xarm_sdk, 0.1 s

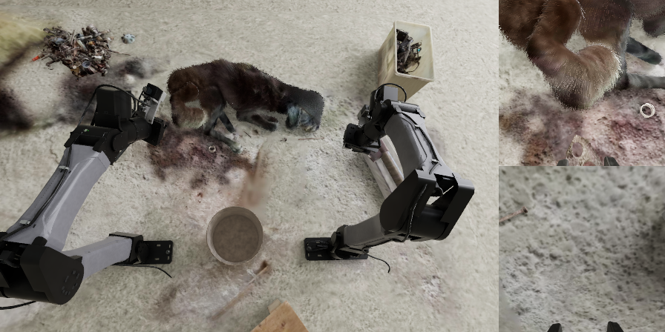R 318 -370 108, 11 1 -99, -32 -95 -4, 31. L 357 227 190, 59 -29 -75, -45 -90 -1, 25. Camera -8 1 818, 34 -4 -94, -2 -100 4
right.set_servo_cartesian([317.5, -369.7, 108.0, -177.5, -6.0, -18.8])
right.set_gripper_position(288)
left.set_servo_cartesian([357.1, 227.1, 189.7, -179.2, -41.1, -27.0])
left.set_gripper_position(228)

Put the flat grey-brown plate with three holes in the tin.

right.set_servo_cartesian([331.7, -356.4, 112.1, -179.2, -10.5, -26.3])
right.set_gripper_position(280)
left.set_servo_cartesian([320.9, 215.0, 177.2, -179.5, -36.6, -27.8])
left.set_gripper_position(194)
